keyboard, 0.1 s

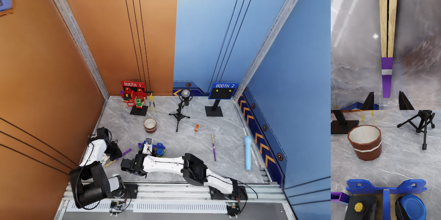R -91 798 340, 16 53 83, 98 0 -19, 28. L -298 846 325, 17 98 14, -61 -1 79, 32. Camera 892, 0 78 63, 100 1 0

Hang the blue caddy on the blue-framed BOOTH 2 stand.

R> f3 x1 L> d1 f2
